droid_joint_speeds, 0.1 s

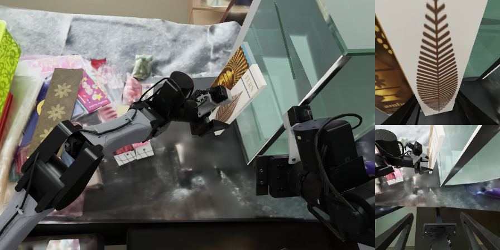R joints 21 54 77 -82 13 15, 190 -275 268, 53 -3 -85, 3 -100 6, 91. L joints -45 151 116 12 37 14, 405 -241 60, 8 -94 -33, -100 -9 0, 59. Camera -11 3 830, 44 -17 -88, -6 -99 15

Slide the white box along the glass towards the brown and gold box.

[0.00, 0.00, 0.00, 0.00, 0.00, 0.00, 0.00, 0.00, -0.04, -0.04, 0.07, 0.01, -0.03, 0.59]
